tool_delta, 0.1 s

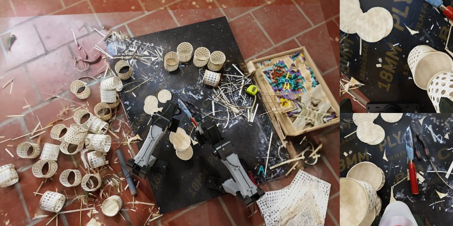R 153 1153 221, -28 84 47, 86 0 51, 32. L -24 1189 270, 2 98 18, 94 4 -33, 92. Camera 1423, 0 96 26, 100 0 0

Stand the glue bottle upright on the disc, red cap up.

R503468497506501492489 L522476495498504493501
